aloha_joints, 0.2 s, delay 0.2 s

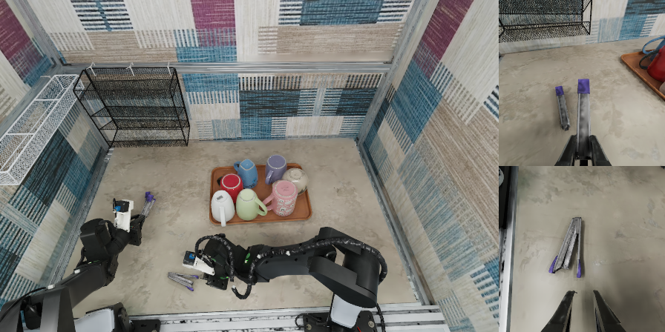R joints 65 97 46 3 -8 -12, 149 83 48, 13 66 -74, 98 -17 2, 22. L joints 13 68 13 27 25 12, 320 303 93, 87 -24 -42, -26 -97 0, 16. Camera -123 -58 883, 64 -1 -77, -3 -100 -2
[0.220, 1.180, 0.230, 0.474, 0.434, 0.216, 0.17, 1.140, 1.697, 0.806, 0.048, -0.144, -0.214, 0.24]

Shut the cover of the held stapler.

[0.241, 1.428, 0.228, 0.852, 0.183, 0.096, 0.00, 1.140, 1.698, 0.806, 0.048, -0.144, -0.214, 0.23]
